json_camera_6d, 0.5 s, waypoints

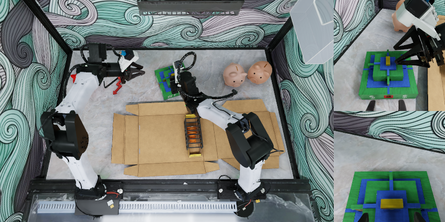R 43 -166 890, -28 -61 74, 95 -29 11, 44. L -112 -175 808, 87 -12 48, 31 88 -35, 21. Camera 893, 0 -35 -94
{"right": {"position": [0.043, -0.166, 0.890], "rotation": [-0.145, -0.738, -0.659, 0.950, -0.289, 0.115], "gripper": 0.044}, "left": {"position": [-0.112, -0.175, 0.808], "rotation": [0.383, -0.453, -0.805, 0.313, 0.884, -0.348], "gripper": 0.021}}

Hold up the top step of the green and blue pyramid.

{"right": {"position": [0.036, -0.182, 0.926], "rotation": [-0.144, -0.732, -0.666, 0.950, -0.291, 0.114], "gripper": 0.045}, "left": {"position": [-0.112, -0.175, 0.809], "rotation": [0.383, -0.453, -0.805, 0.313, 0.884, -0.348], "gripper": 0.020}}
